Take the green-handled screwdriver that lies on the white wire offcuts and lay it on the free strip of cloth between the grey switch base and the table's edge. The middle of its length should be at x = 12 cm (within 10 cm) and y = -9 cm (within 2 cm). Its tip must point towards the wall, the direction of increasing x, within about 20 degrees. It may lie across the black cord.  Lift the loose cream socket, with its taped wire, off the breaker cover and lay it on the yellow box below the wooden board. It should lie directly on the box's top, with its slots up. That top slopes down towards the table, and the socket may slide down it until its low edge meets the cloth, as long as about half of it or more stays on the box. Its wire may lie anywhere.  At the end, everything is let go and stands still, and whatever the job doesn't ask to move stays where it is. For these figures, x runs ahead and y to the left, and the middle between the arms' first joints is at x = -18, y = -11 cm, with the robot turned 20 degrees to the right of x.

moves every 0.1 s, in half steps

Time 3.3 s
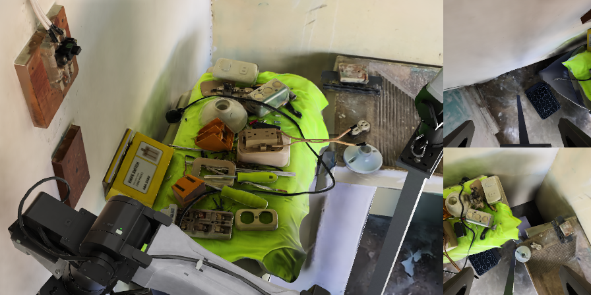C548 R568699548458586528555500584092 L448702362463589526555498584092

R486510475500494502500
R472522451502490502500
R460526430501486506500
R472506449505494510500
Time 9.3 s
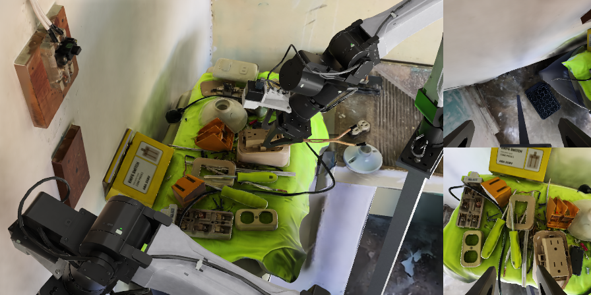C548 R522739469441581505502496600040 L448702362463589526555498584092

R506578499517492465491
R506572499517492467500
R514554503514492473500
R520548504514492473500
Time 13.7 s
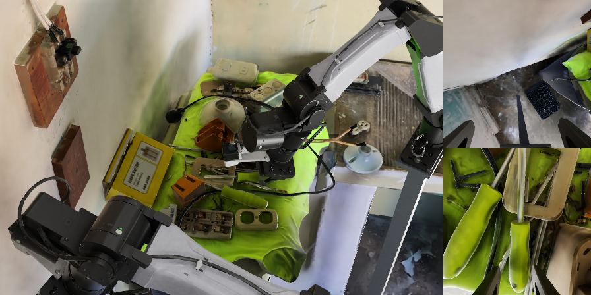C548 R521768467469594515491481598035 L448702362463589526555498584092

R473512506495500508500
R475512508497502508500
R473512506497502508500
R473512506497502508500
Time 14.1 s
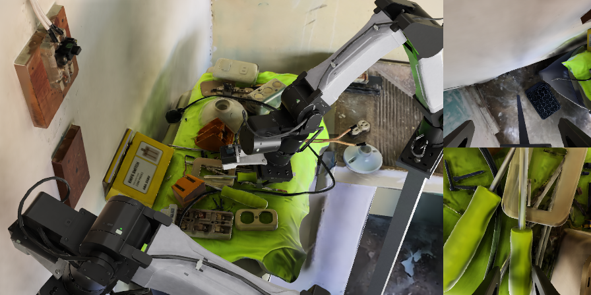C548 R520771468468594515491481598035 L448702362463589526555498584092

R475506506497502508500
R479500506497502508500
R479496506497502508500
R481494506497502508500
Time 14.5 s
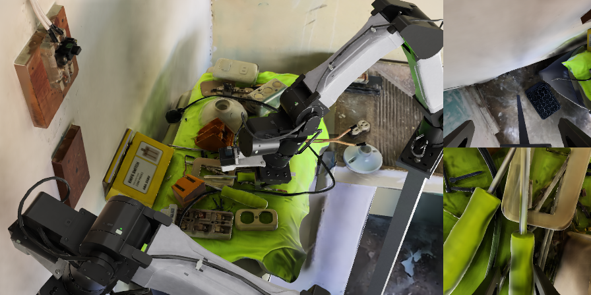C548 R520772468468594515491481598035 L448702362463589526555498584092

R481494506497502506500
R483494507497502506500
R486494505
R488496501
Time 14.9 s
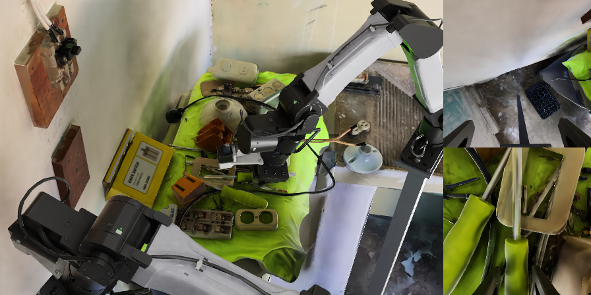C548 R518772469467593515493482598035 L448702362463589526555498584092

R492496497
R496498498
hold
hold
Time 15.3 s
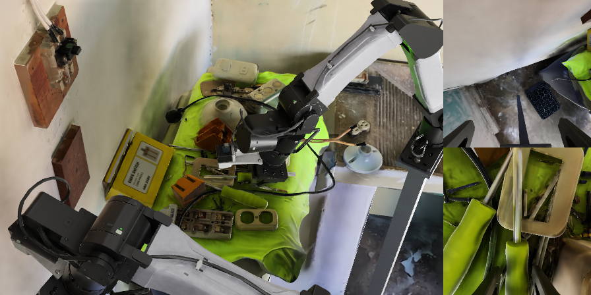C548 R517771468466593514493482598035 L448702362463589526555498584092

hold
R500498500500500500473
R498498500500500500473
R498498500500500500486
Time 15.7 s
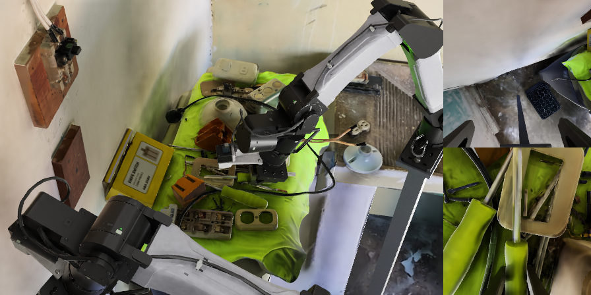C548 R517771468466593514493482598021 L448702362463589526555498584092

R498498500500500500488
R498498500500500500488
R500498500500500500488
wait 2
R500482498
R500468498
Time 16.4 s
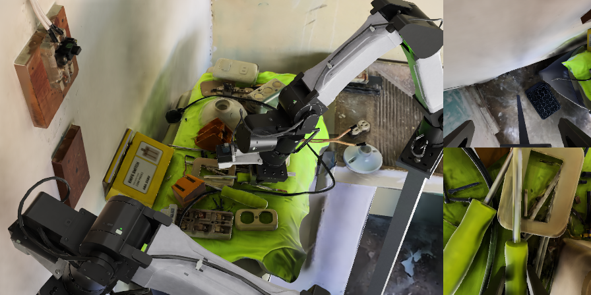C548 R517771468466593514493482598021 L448702362463589526555498584092

R503436484
R508412473498502500490
R509424447492508499490
R511446425488514499490
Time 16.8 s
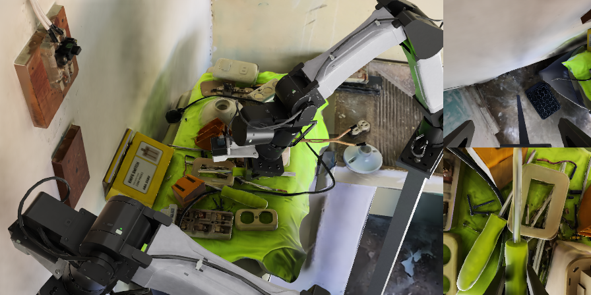C548 R514762464464592512493484599021 L448702362463589526555498584092

R512472411484518497490
R516494437489516493490
R515512441489518489490
R512510437487522491490
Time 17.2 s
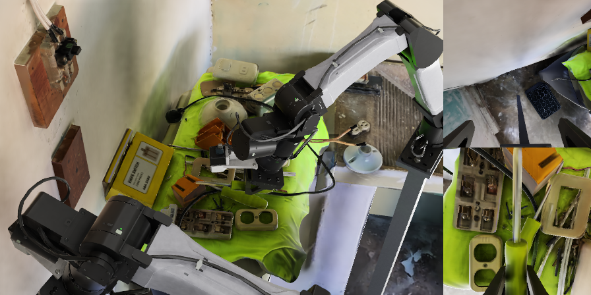C548 R513760452465593508499491600021 L448702362463589526555498584092

R503504420484524495490
R508500430488518495490
R510502431488518495490
R508502430487520493490
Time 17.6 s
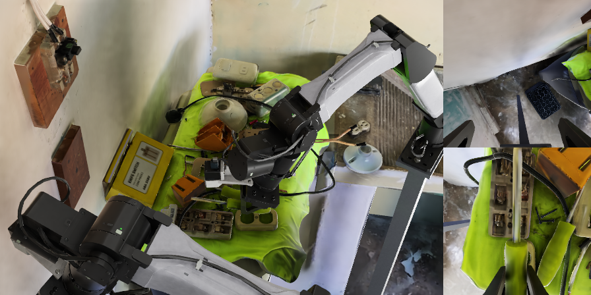C548 R511760440465594504505498600021 L448702362463589526555498584092

R503504420485522493490
R510504437489518493490
R513516443489516489490
R512524453491516485490
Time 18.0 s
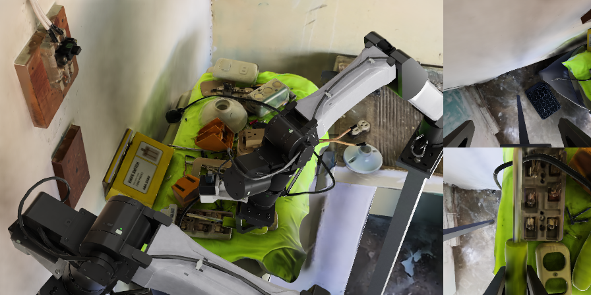C548 R509761429466594499512505599021 L448702362463589526555498584092

R508526459491516485490
R514534475493510483490
R521536490498506480490
R520532498498504480490
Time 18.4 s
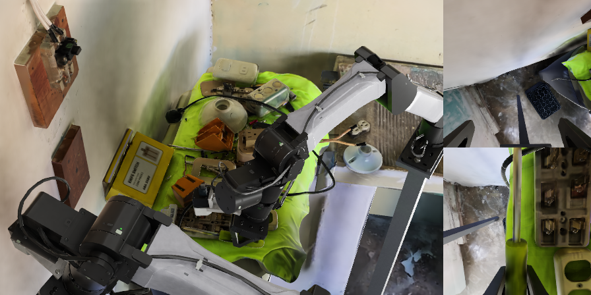C548 R508766425471596496515508598021 L448702362463589526555498584092

R516524499499504486490
R516520501499504488490
R514516505501504490490
R511520507501504490490
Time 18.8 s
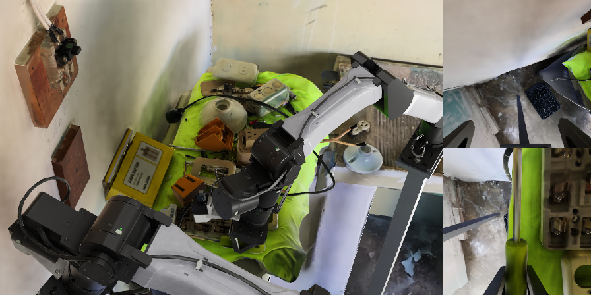C548 R508769424474596495515509598021 L448702362463589526555498584092

R511524509501504490490
R509524509501504490490
R509522507501504492490
R511518507503504492490
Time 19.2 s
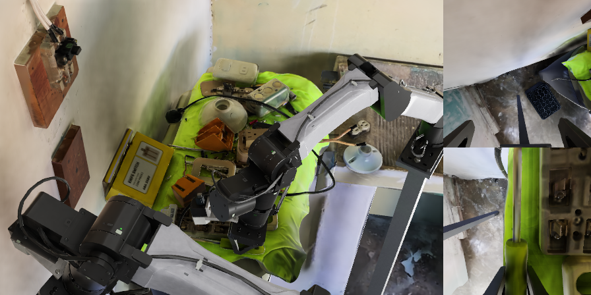C548 R509771425477597495516509598021 L448702362463589526555498584092

R512512505503504492490
R512510505503504494490
R512508505503504494490
R510504505
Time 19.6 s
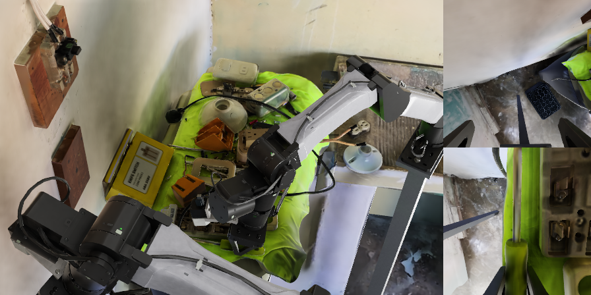C548 R509772425477597495516509598021 L448702362463589526555498584092

R510504505
R510504503
R506502503
hold
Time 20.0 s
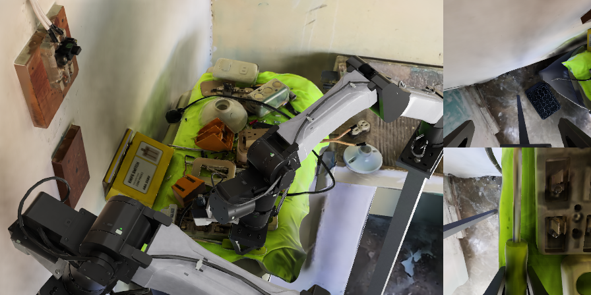C548 R510772425479598496518508598021 L448702362463589526555498584092

hold
hold
hold
R500500498500498500518
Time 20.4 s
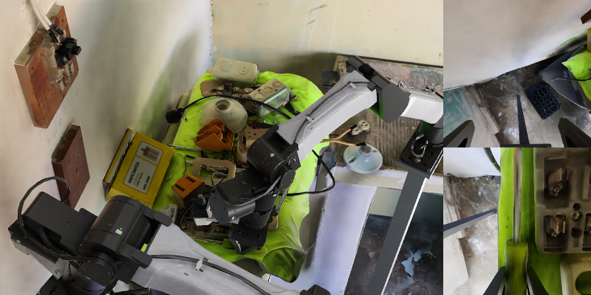C548 R510772425479598497518507598023 L448702362463589526555498584092

R500500498500498500518
R500500498500498500513
hold
hold
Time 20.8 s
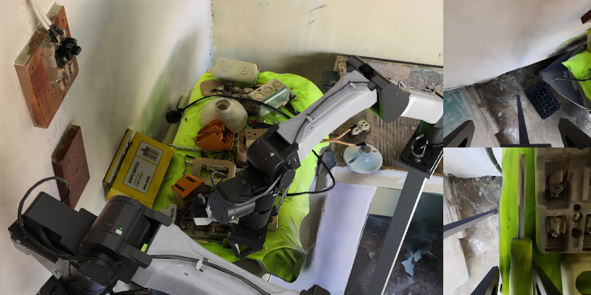C548 R509772425479598496518508598038 L448702362463589526555498584092

hold
R498482500498498504500
R496462498495498508500
R494444495493500511500
R494424495491500515500
R506394519486498525500
R520366542483496535500
R517372562487492537500
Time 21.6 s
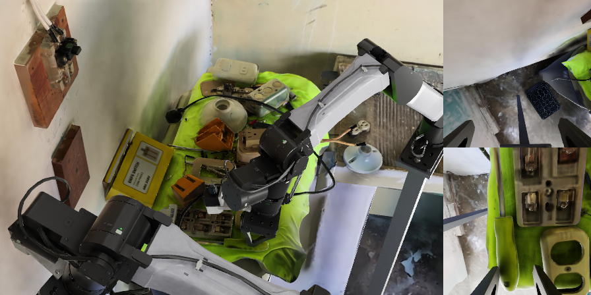C548 R516766431478597495517508598038 L448702362463589526555498584092

R488386565488490541500
R475422574495490540500
R479456558501492530500
R487460561504490528500
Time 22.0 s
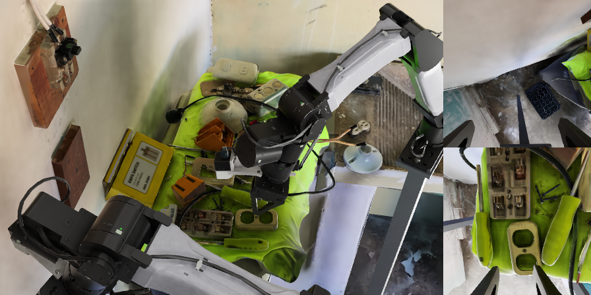C548 R518759442470595493513511598038 L448702362463589526555498584092

R486448563505488533500
R493440580505486533500
R482434565503490532500
R482436567505490535500
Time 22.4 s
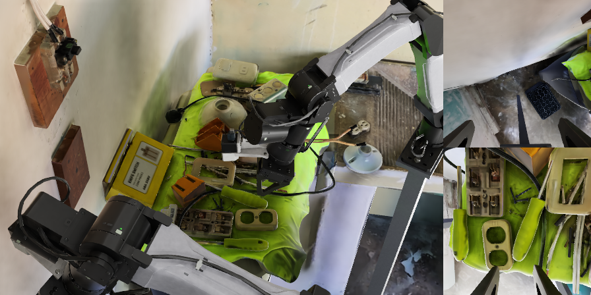C548 R520756453465594494508509599038 L448702362463589526555498584092

R488446569507488533500
R499450584509488531500
R488448567505490531500
R486444567505490533500
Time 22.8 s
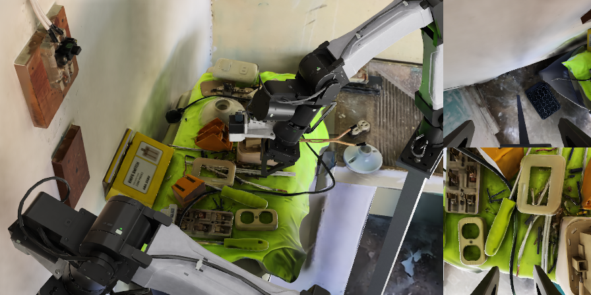C548 R522755464461592496504506600038 L448702362463589526555498584092

R490448569507488533500
R497452578509488531500
R492450566507490531500
R489454551504488528500
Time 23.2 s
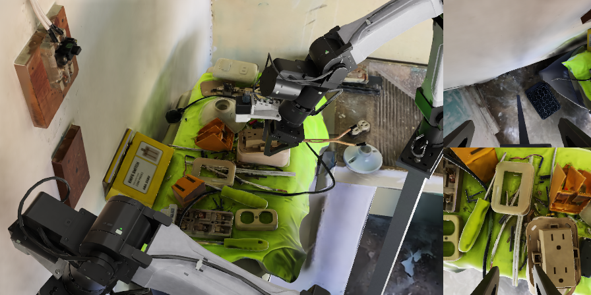C548 R524752476456590498500502600038 L448702362463589526555498584092

R490462541502488526500
R493470539502490524500
R493470534500492522500
R490466523500492522500
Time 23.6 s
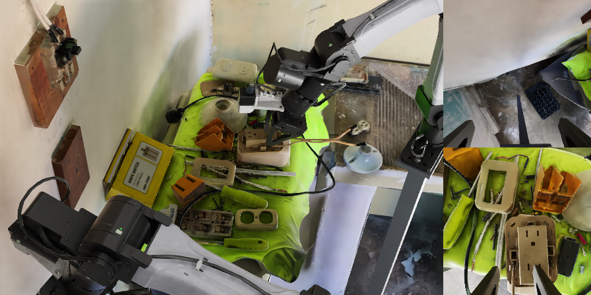C548 R525753483454589500498499600038 L448702362463589526555498584092

R488464517498494522500
R489464515498494522500
R489466515498494522500
R488468517498496522500
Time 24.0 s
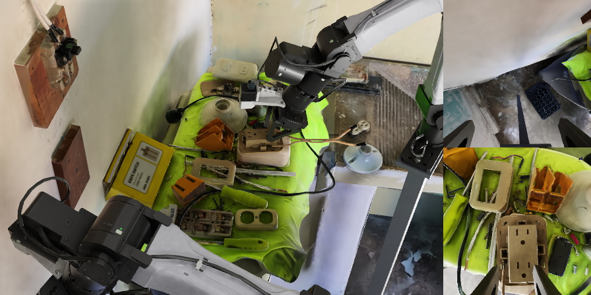C548 R526753486453588499497499600038 L448702362463589526555498584092

R488468517498496522500
R489466511498496522500
R488464505498496520500
R486464501498496520500
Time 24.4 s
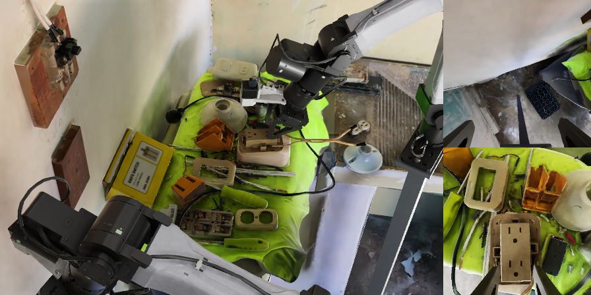C548 R526753488453588499496499600038 L448702362463589526555498584092

R486464499498496520500
R486464499498496520500
R486464501498498520500
R486468501498498518500
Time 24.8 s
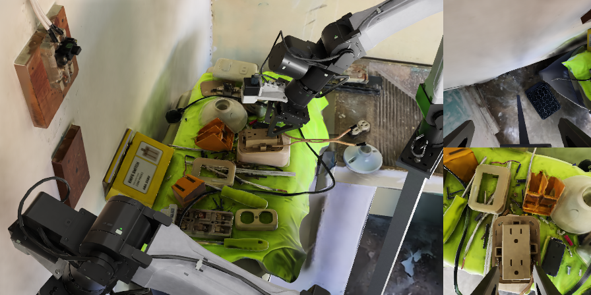C548 R526751488449586498495499600038 L448702362463589526555498584092

R488480501499500514500
R492494499499500506500
hold
hold
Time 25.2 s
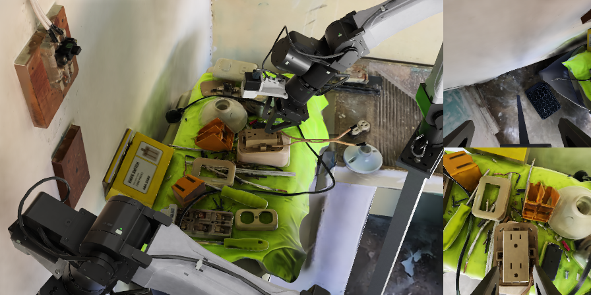C548 R524749488445584498495500600038 L448702362463589526555498584092

hold
hold
hold
R490518499500500500515
R480532498500498500515
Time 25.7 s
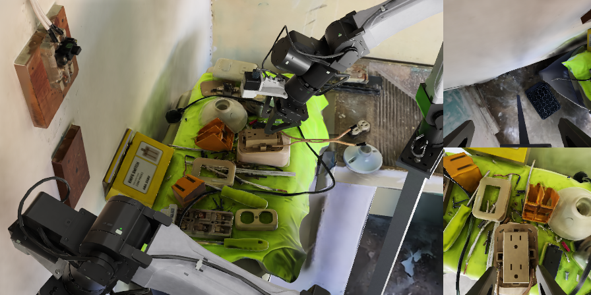C548 R523748487444583498495500600048 L448702362463589526555498584092

R474544498500498498509
R478550500
R484546501
R486536501
